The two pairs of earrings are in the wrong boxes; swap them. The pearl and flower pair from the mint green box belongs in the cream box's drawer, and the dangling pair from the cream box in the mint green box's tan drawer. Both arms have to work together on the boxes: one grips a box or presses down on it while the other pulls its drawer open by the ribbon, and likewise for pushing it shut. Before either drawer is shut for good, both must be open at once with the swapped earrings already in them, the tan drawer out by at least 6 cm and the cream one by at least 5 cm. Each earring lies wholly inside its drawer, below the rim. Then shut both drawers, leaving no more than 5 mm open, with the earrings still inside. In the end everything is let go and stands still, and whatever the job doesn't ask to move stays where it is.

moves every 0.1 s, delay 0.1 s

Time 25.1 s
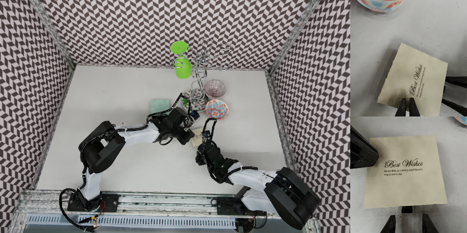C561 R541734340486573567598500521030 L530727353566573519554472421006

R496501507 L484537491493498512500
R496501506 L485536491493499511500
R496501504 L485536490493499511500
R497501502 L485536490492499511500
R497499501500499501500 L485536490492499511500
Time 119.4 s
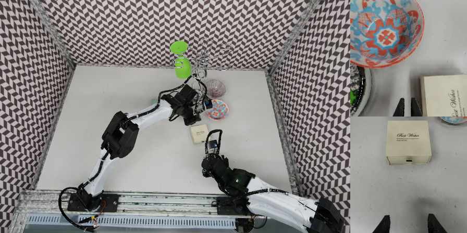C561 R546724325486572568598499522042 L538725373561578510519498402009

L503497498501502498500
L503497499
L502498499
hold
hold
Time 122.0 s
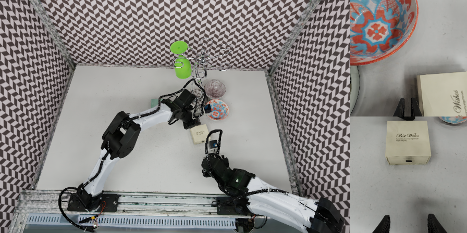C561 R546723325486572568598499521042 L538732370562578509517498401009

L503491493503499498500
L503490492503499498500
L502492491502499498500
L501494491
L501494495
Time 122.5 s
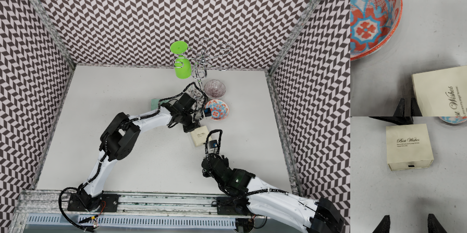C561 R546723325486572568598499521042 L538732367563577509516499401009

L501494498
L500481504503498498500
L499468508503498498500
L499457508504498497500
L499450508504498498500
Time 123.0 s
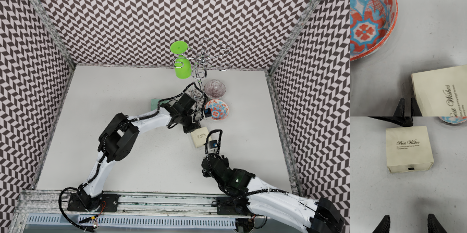C561 R546723325486572568598499521042 L538727366564576509516499401009

L481447502503492497500
L462449497503486496500
L449462492502483497540
L449473497502482496540
L455483503503482496533
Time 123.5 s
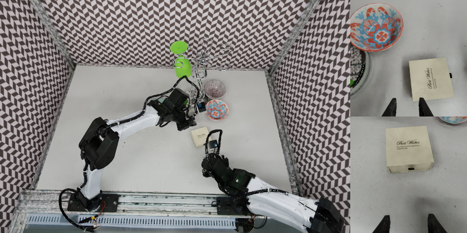C561 R546723325486572568598499521042 L526709362566573519526501403048

L468493505502485497512
L468494504502486497506
L465491504503485496500
L456490502503484496500
L466489504504486496500
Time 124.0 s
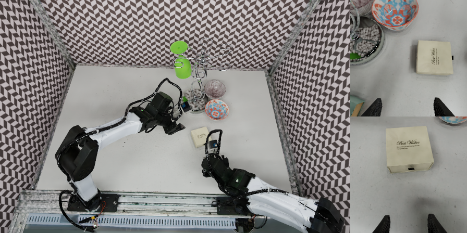C561 R546723325486572568598499521042 L511708359563572528541500409060

L467489505504486496500
L465492504504486496500
L456496500503485497500
L464495503503487497500
L465493504503487497500
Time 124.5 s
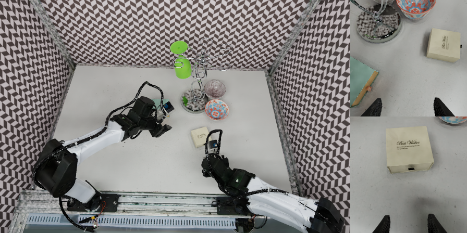C561 R546723325486572568598499521042 L496705358561569539554501416060

L465495504503487496500
L461499502502486497500
L471499503502489498500
L478498504503490498500
L480500505502491498500
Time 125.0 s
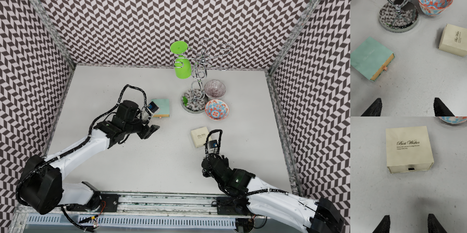C561 R546723325486572568598499521042 L485703357558566548563500422060

L477502504502491499500
L479500505502492499500
L486500505502494499500
L492500505502495499500
L495501504501496499500
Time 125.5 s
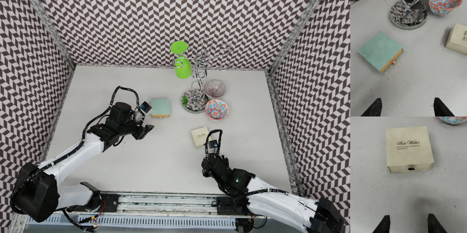C561 R546723325486572568598499521042 L479703357556565551568500426060

L496505504500497500500
L496507504499497501500
L496510505499497501500
L496513505498497501500
L496516505497497502500
L496517505497497502500
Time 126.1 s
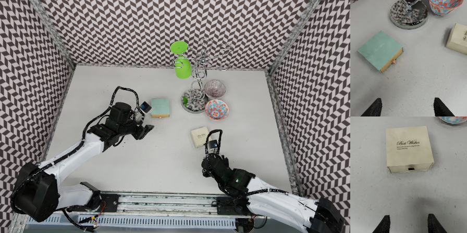C561 R546723325486572568598499521042 L479705357555566551568500427060

L496514504498497502500
L496510504499497501500
L496509504499497501500
L496508504499497501500
L496508504499497501500
L496507504499497501500
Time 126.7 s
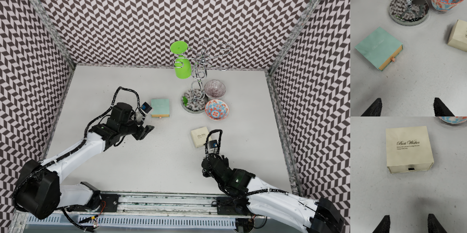C561 R546723325486572568598499521042 L479707357554567550568499427060

L497505503
L499502502
hold
hold
hold
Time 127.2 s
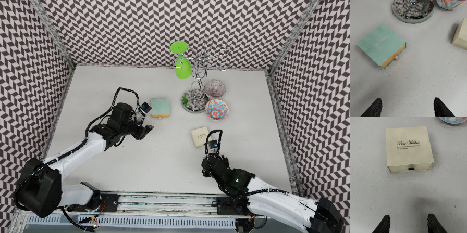C561 R546723325486572568598499521042 L478708358553568551570499429060

hold
hold
hold
hold
hold
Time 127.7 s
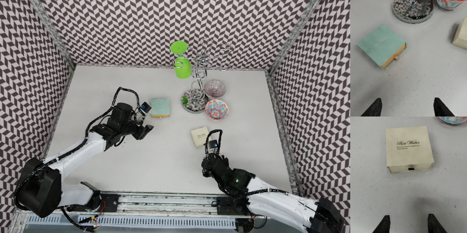C561 R546723325486572568598499521042 L478708358553568551570499429060

hold
hold
hold
hold
hold
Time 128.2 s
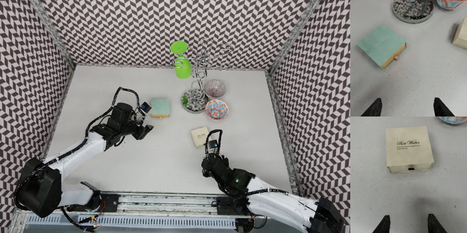C561 R546723325486572568598499521042 L478708358553568551570499429060

hold
hold
hold
hold
hold
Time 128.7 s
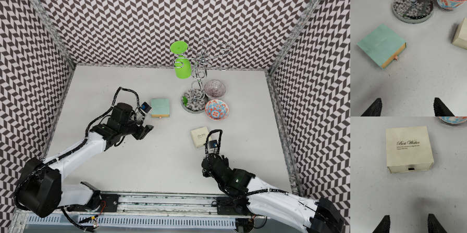C561 R546723325486572568598499521042 L478708358553568551570499429060

done
